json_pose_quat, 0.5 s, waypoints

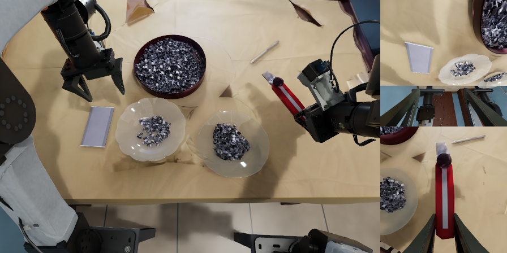R 295 -243 94, 47 23 -85, 49 -87 4, 32. L 329 219 112, -31 -15 -94, 25 -97 8, 78. Camera 59 1 549, 40 3 -92, 4 -100 -2
{"right": {"position": [0.295, -0.243, 0.094], "rotation": [0.049, -0.929, -0.251, -0.267], "gripper": 0.032}, "left": {"position": [0.329, 0.219, 0.112], "rotation": [0.058, 0.978, 0.118, -0.164], "gripper": 0.078}}

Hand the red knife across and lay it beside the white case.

{"right": {"position": [0.301, -0.144, 0.112], "rotation": [0.031, -0.905, -0.319, -0.278], "gripper": 0.026}, "left": {"position": [0.343, 0.155, 0.142], "rotation": [0.111, 0.953, 0.241, -0.148], "gripper": 0.068}}
